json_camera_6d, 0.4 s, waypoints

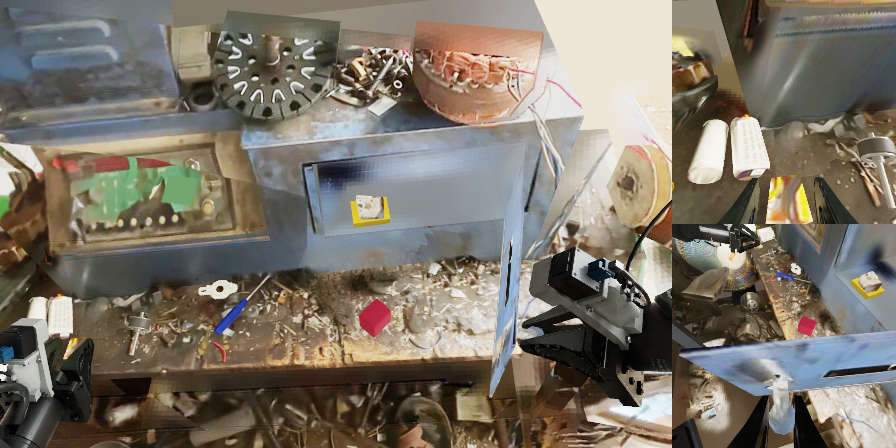R 190 107 551, -73 13 67, 33 -79 51, 18. L -346 162 758, 8 -61 79, 100 2 -8, 41. Camera 712, -8 -57 -82
{"right": {"position": [0.190, 0.107, 0.551], "rotation": [-0.595, -0.599, -0.536, 0.332, -0.791, 0.514], "gripper": 0.018}, "left": {"position": [-0.346, 0.162, 0.758], "rotation": [-0.030, -0.790, -0.612, 0.996, 0.025, -0.080], "gripper": 0.041}}

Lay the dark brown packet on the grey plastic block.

{"right": {"position": [0.192, 0.105, 0.553], "rotation": [-0.599, -0.600, -0.531, 0.341, -0.791, 0.508], "gripper": 0.013}, "left": {"position": [-0.346, 0.169, 0.764], "rotation": [-0.062, -0.802, -0.594, 0.996, -0.009, -0.092], "gripper": 0.031}}
